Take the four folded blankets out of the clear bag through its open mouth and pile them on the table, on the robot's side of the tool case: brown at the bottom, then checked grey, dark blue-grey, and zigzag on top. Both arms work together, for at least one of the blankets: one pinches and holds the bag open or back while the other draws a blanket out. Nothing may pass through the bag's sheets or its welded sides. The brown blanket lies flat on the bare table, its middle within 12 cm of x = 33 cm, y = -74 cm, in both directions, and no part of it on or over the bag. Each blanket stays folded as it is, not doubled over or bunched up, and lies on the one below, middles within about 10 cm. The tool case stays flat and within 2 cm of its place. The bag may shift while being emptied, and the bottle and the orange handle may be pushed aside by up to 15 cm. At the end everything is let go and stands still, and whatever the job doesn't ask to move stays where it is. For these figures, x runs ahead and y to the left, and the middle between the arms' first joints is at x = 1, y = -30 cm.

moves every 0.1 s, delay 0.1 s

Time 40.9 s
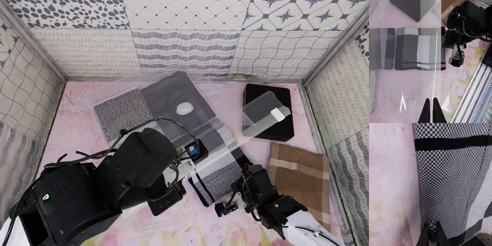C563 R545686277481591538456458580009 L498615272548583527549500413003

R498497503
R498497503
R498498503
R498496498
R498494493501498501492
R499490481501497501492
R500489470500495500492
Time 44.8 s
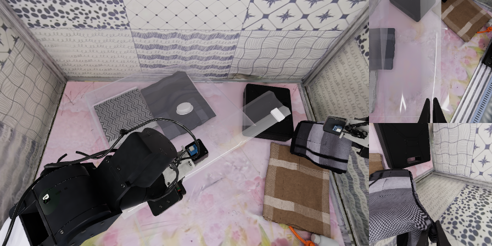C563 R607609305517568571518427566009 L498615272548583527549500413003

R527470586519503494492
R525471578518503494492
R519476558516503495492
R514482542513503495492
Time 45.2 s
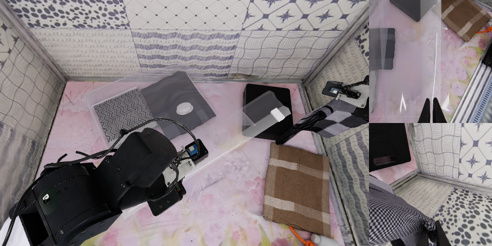C563 R615609329519562576516422560009 L498615272548583527549500413003

R508493519510503496492
R505499505507504497492
R499511483504504498492
R494514463502503499492
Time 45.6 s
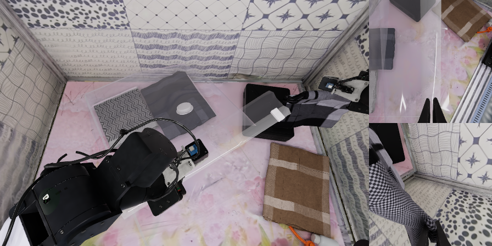C563 R617614333520561576516421559009 L498615272548583527549500413003

R491515448502503499492
R491513443502503498492
R493520443501503498492
R494529445499502499492
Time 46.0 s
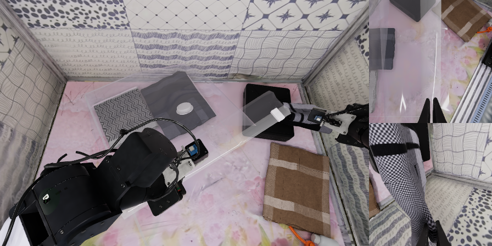C563 R611626314520568571519426565009 L498615272548583527549500413003

R494537447497502499492
R493540448497501500492
R491542450496500500492
R491543450496499500492
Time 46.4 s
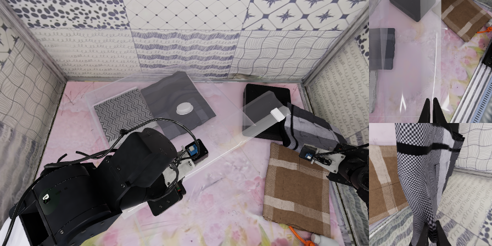C563 R607643292520574564523433571009 L498615272548583527549500413003

R490544450496498500492
R489547449495498501492
R489545451495498501492
R489543453495498501492
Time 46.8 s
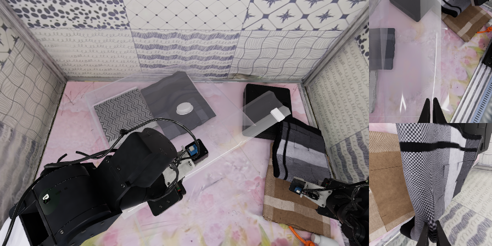C563 R603660272520580557526440575009 L498615272548583527549500413003

R489539458495497501492
R488538460495496501492
R489531468496496501492
R490525474497496501492
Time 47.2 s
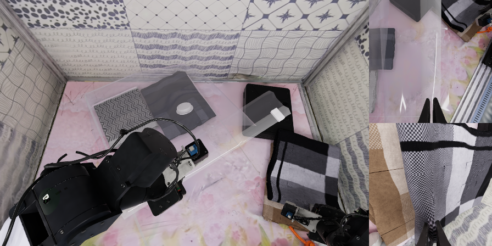C563 R600673257519582554527443578009 L498615272548583527549500413003

R492518482497496501492
R492514486498497501492
R494509492498497501492
R495506495498498501492
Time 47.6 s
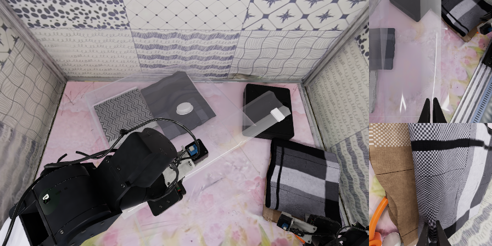C563 R598678251519583553526444578009 L498615272548583527549500413003

R496505497498498502492
R496504497
R496504497
R496504498
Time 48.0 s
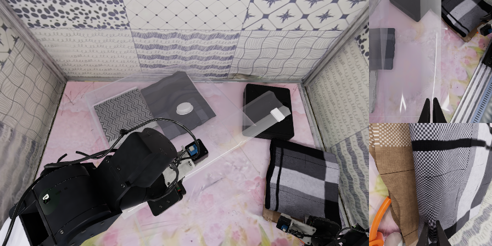C563 R598678251519583553525444579009 L498615272548583527549500413003

R496504498
R497503499
R498502499
hold
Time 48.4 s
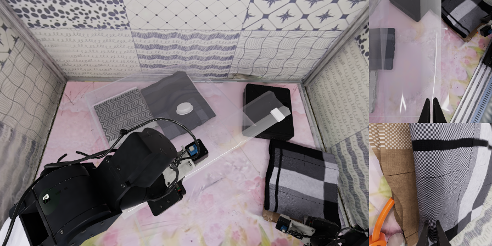C563 R598679250518583552525445580009 L498615272548583527549500413003

hold
hold
hold
hold
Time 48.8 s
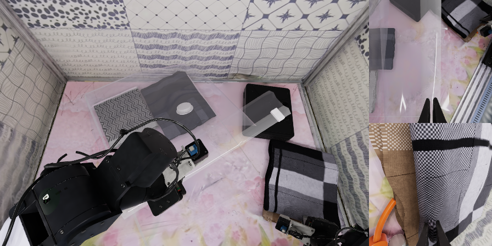C563 R597679250517584552525445580009 L498615272548583527549500413003

R500497500500500500520
R501495500500500500520
R501492500500500500532
R502489502501501499517
R504485503502501497521
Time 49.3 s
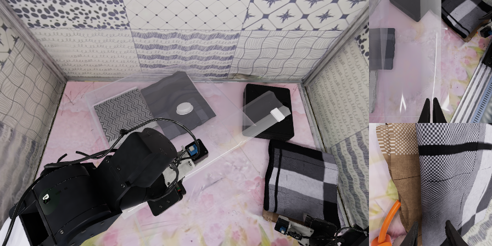C563 R596680249514585551526447581040 L498615272548583527549500413003

R506484504503501497513
R506477504504501496506
R506471505504501496500
R496462509506497496500
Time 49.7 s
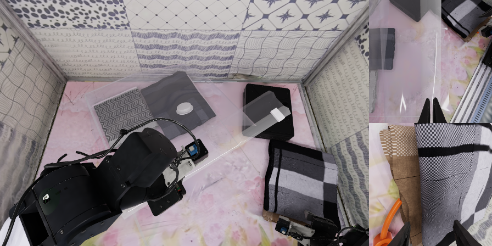C563 R596678249514585551526448581056 L498615272548583527549500413003

R485457512508493496500
R468467517508486497500
R457479519507483498500
R453490520505483498495
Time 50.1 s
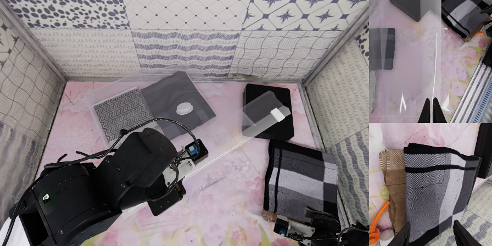C563 R588668254507581558511442580056 L498615272548583527549500413003

R455492522506486498495
R458493529510489498495
R459495535512490500500
R460496540513491501500
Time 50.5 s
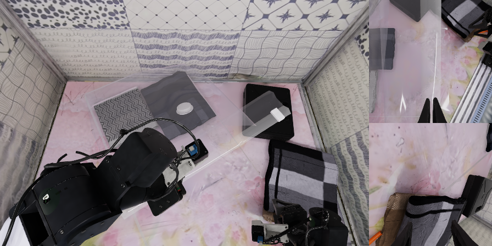C563 R568669258488581558485441579050 L498615272548583527549500413003

R460493545516491503500
R461491548518492504500
R460489549520491506500
R460487552519492507500
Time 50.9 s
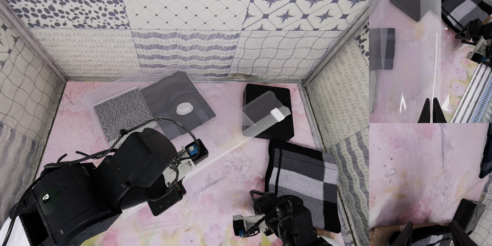C563 R554674266478579557473439574050 L498615272548583527549500413003

R458485555519492507500
R454484564517492507500
R450479572517492507500
R449472584516495507500
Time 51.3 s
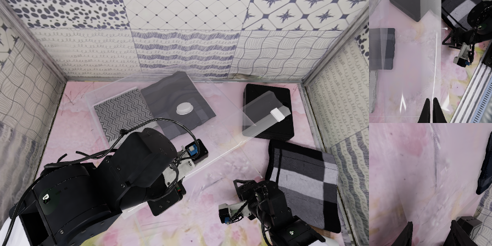C563 R544681277473579555466438571050 L498615272548583527549500413003

R449468589515497506500
R452472587512498504500
R456479581508499503500
R460485576505500501500
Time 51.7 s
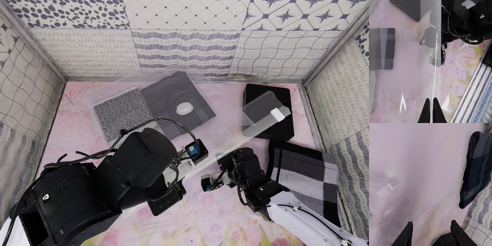C563 R531679302469575558465434566050 L498615272548583527549500413003

R462490572502500500500
R467498560
R472504549500500499500
R479509533
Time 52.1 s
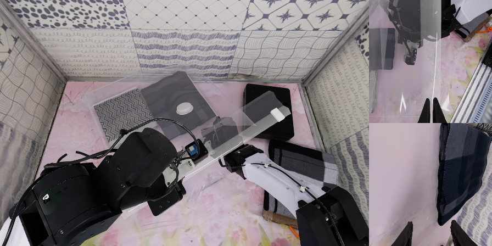C563 R520679325468575558464433566050 L498615272548583527549500413003

R483508525
R489501516
R492495511503501500500
R494491509504501501500
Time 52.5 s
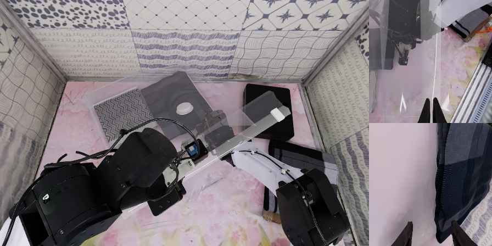C563 R516684331469577555463437568050 L498615272548583527549500413003

R494490509505501501500
R494490510505501501500
R494489510505501501500
R495490510505501501500
R497492508504501501500
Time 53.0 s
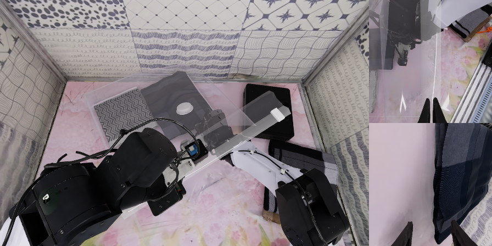C563 R515683331468577556463436567050 L498615272548583527549500413003

R500497505
R501499503
hold
hold
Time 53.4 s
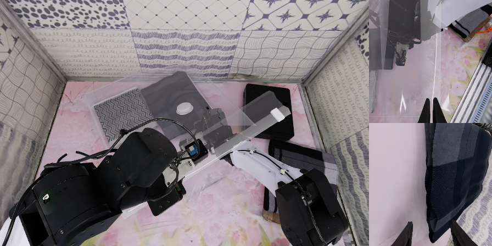C563 R515681333468575558464434565050 L498615272548583527549500413003

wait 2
R497502504
R495505509500502500500
R491508514
R489511516
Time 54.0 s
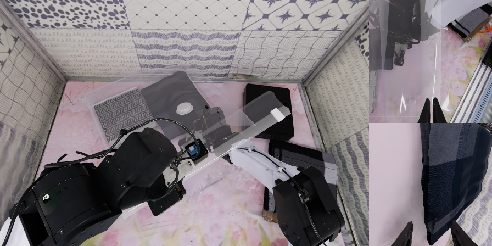C563 R514682335469574559464433565050 L498615272548583527549500413003

R487509518
R488507519498502500500
R490504516
R492504511497501499500
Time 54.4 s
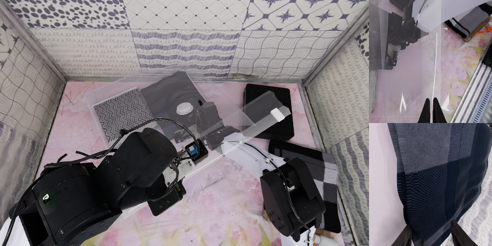C563 R510684343469573561465432564050 L498615272548583527549500413003

R497510501497500499491
R500512497498500499491
R501512495499500500483
R502512494500500500487
